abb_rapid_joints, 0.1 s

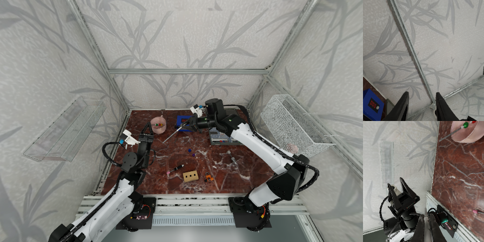R joints 36 96 93 -30 -40 59, 315 51 319, 15 90 -41, 8 -42 -90, 5. L joints -25 47 22 46 -20 -63, 304 224 337, 95 -7 31, -32 -31 90, 34. Camera -45 55 798, 63 1 -77, 0 -100 -1
T_ROB_R: MoveAbsJ [35.5,95.6,92.7,-30.2,-40.3,58.7], vmax, fine, tool0;
T_ROB_R: g_MoveTo 5.4;
T_ROB_L: MoveAbsJ [-25.4,47.2,21.6,45.5,-20.2,-63.4], vmax, fine, tool0;
T_ROB_L: g_MoveTo 34.1;

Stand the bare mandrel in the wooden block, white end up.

T_ROB_R: MoveAbsJ [47.6,88.3,85.2,-42.2,-13.4,47.2], vmax, fine, tool0;
T_ROB_R: g_MoveTo 0.0;
T_ROB_L: MoveAbsJ [-5.1,49.3,25.5,28.7,14.2,-59.1], vmax, fine, tool0;
T_ROB_L: g_MoveTo 34.6;
